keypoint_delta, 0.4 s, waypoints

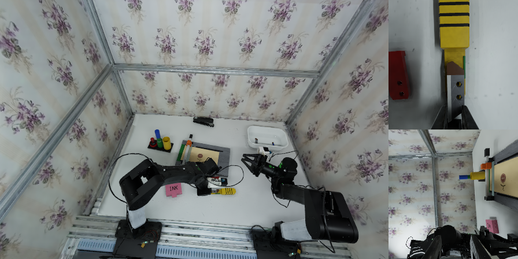R 252 698 417, -86 3 51, 0 100 -6, 32. L 83 860 322, 35 94 0, 1 0 -100, 18. Camera 889, 1 76 65, 100 -1 0

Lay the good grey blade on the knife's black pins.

R500500500501496501501505501 L503511502493501502493502493
